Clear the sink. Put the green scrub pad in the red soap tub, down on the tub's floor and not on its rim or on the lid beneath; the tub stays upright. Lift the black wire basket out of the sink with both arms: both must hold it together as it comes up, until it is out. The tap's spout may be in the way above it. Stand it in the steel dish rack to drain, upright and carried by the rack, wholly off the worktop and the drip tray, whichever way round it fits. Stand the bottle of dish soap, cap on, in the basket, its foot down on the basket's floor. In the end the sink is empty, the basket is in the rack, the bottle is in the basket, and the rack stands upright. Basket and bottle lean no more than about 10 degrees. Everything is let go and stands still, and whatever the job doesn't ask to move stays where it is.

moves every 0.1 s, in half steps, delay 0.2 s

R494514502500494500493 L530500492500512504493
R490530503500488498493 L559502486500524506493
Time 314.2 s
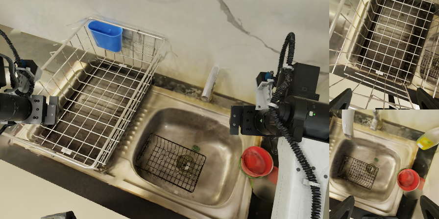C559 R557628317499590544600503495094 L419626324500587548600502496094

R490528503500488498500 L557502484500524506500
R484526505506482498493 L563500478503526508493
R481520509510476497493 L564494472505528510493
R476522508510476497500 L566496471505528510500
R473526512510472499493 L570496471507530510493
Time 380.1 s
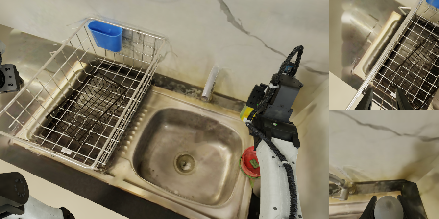C559 R577633348535549580592500460030 L393624346489585552598500520034

R432420473508480495500
R428418471508478495500
R416408468508476495500
R436414470512482497500
R436416468512482497500
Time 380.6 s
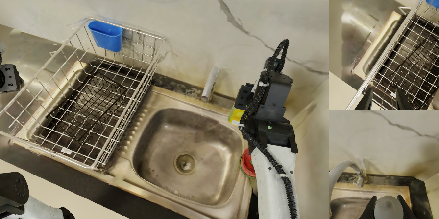C559 R562626345523551583597500474030 L393624346489585552598500520034

R434420466510482497500
R418414468508476497500
R440420470510484497500
R442420468510484499500
R438424468510484499500
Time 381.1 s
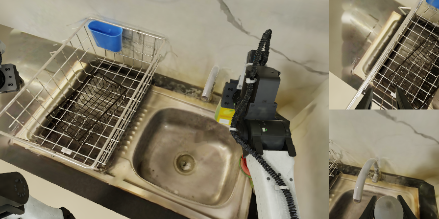C559 R549618343511550586599500487030 L393624346489585552598500520034

R424418467510482499500
R446428472510488499500
R452434477508490499500
R451440481506492500500
R431434485506488500500
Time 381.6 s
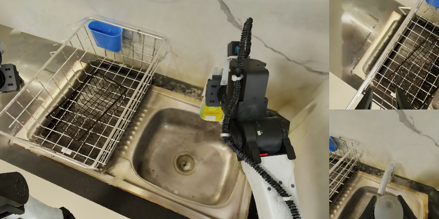C559 R537611341501549587600500500030 L393624346489585552598500520034

R449444485506492502500
R455446487506494502500
R453446487506494502500
R433438491506488502500
R453446489506494504500
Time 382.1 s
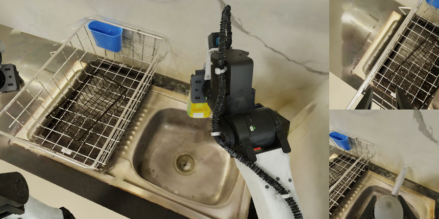C559 R524605340491549587599499511030 L393624346489585552598500520034

R455448491506494504500
R451448491506494504500
R433440493508488503500
R453448491508492503500
R455450491506494504500
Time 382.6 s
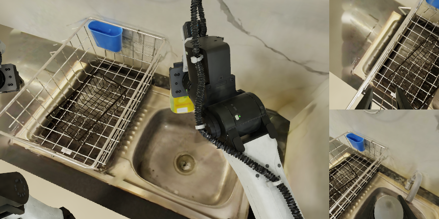C559 R509598341480548585597499523030 L393624346489585552598500520034

R451448493506492504500
R431442495508488503500
R453454493506492504500
R453458491506492504500
R447456494506490506500
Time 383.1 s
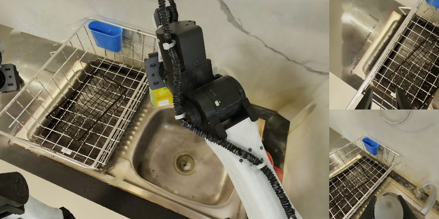C559 R495593343470547583594499534030 L393624346489585552598500520034

R427448495508484505500
R447458494506490506500
R445466492506488506500
R439470490506486506500
R419464491509480507500
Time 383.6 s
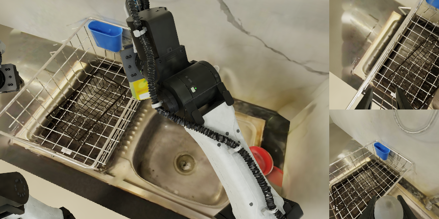C559 R484590345464546581591500541030 L393624346489585552598500520034

R439468492509484507500
R439478492506484506500
R433482493508482505500
R413480494511478507500
R431478491511482507500
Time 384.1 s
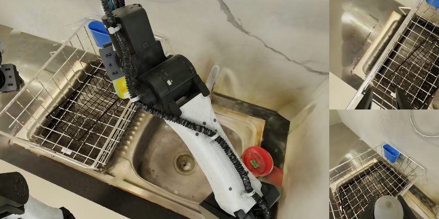C559 R471590347457544578588500548030 L393624346489585552598500520034

R434482497511482507500
R436484498513482509500
R422486501513480509500
R434482499513484509500
R432500501508484505500
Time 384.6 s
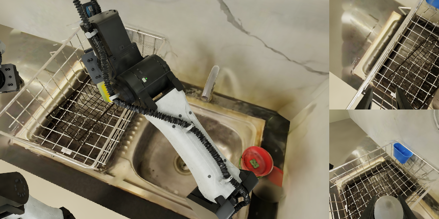C559 R459596348450546573583501556030 L393624346489585552598500520034

R434504503508484505500
R428508503509482507500
R440498500511484507500
R438510502508484505500
R436522504508484505500
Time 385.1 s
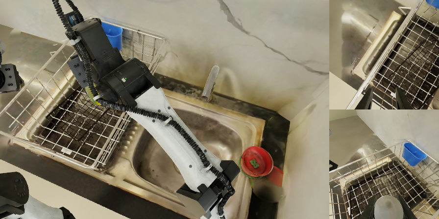C559 R447605350445548568578501562030 L393624346489585552598500520034

R428534507506482504500
R440524502506486504500
R438524502508486505500
R440526502508486505500
R434532504509484507500
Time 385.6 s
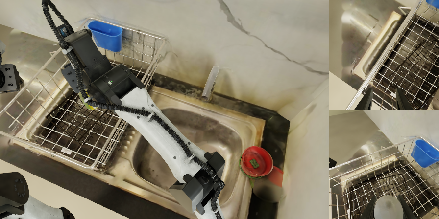C559 R438616352442550564574500567030 L393624346489585552598500520034

R444514502509486507500
R444524502509486507500
R444530502509486507500
R438540502511484507500
R446526500509486507500
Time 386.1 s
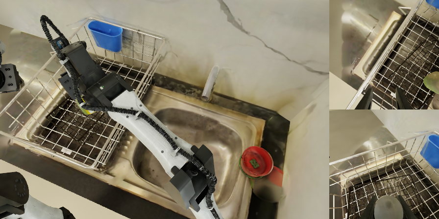C559 R432626354439551561571501570030 L393624346489585552598500520034

R454530497509488507500
R462526497511490509500
R466524494511490509500
R468510494513490511500
R468484494513492513500
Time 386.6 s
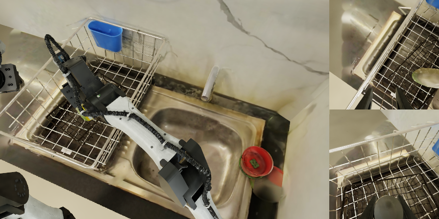C559 R427643355438554558569501573030 L393624346489585552598500520034

R470478494513492513500
R473478492513492511500
R477490490511494509500
R479492489509494507500
R481492487508494505500
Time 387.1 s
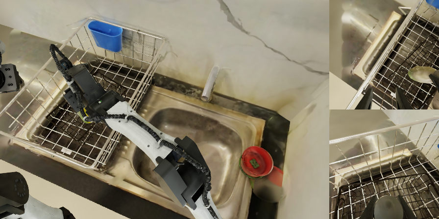C559 R426646356436550559568501573030 L393624346489585552598500520034

R485498485504494504500
R487504485504494502500
R489508483502494500500
R491508481
R495508480500494496500
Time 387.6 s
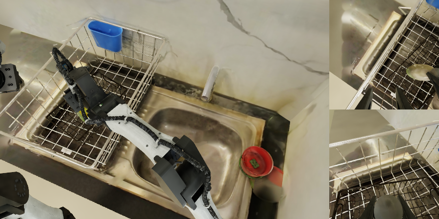C559 R424646357434545560568501574030 L393624346489585552598500520034

R495508478498494494500
R495508478498494494500
R495508478498494494500
R495508478498494494500
R497508478498496494500
R497508480498496494500
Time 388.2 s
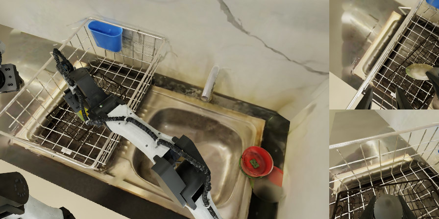C559 R424645357434544560567500574030 L393624346489585552598500520034

R499510482496496496500
R501508488496498496500
R503508492
R504508496
R504508496
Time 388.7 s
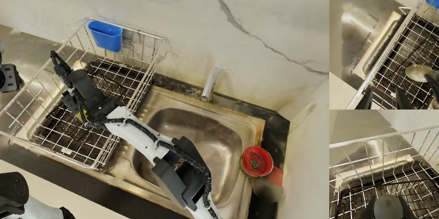C559 R423645355433544560566499575030 L393624346489585552598500520034

R504508496
R504508496
R504508498
R502508498
R502506500
R500504500
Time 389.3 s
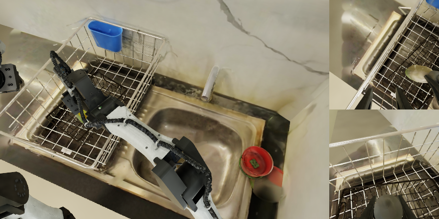C559 R423645355433545559566499575030 L393624346489585552598500520034

R500506500
R500506500
R500504500
R500504500
R500504500
R500504500
R500504500498500500537
R500504500498500500537
R498492504502502504522
R491466515511502511500
R489462519513502513500
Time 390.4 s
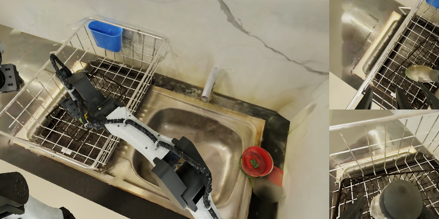C559 R425651352436553555565500576065 L393624346489585552598500520034

R491462519513502513500
R510448501511502513500
R531436484511502511500
R554416462509502509500
R567376451511502513500
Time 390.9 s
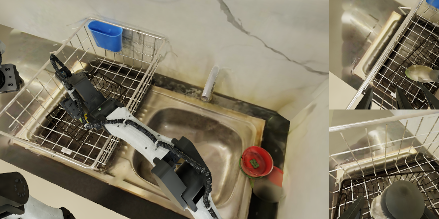C559 R426653351436553555565500576065 L393624346489585552598500520034

R559342458513502515500
R550340465511502511500
R533394480506502506500
R522440493
R516472495
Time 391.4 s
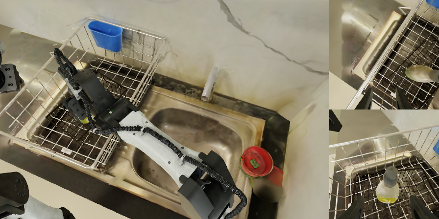C559 R434632344433546557565500576065 L393624346489585552598500520034

R514474497
R512466501
R510464501504502506500
R508462501504502506500
R506462500506502506500
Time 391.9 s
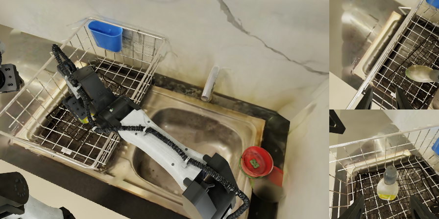C559 R435633343434550556565500576065 L393624346489585552598500520034

R506466500504502506500
R506476500
R502492502
R498504502
R498510502
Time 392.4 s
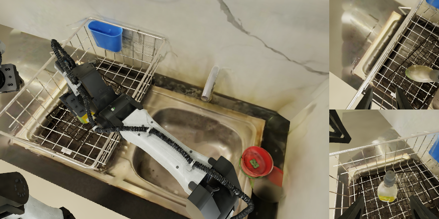C559 R435627343432546558565500576065 L393624346489585552598500520034

R498510502
R498510502
R498510502
R498510502
R498510502
R498510502
R498508502
R498508502
R498508502
R498508502
R498508502
R498508502
R498508502
R498508500
R498508500
R498508502
R500508502
R500506502
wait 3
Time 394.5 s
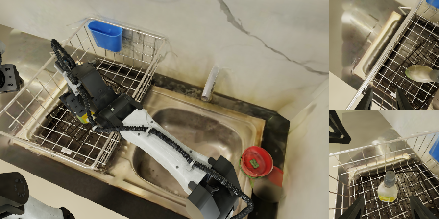C559 R435628343433546558565500576065 L393624346489585552598500520034

hold
hold
hold
hold
hold
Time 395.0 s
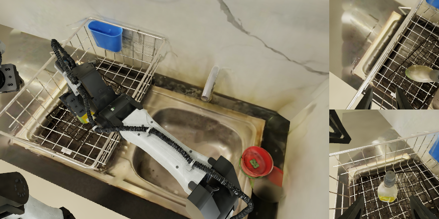C559 R435628343433546558565500576065 L393624346489585552598500520034

done
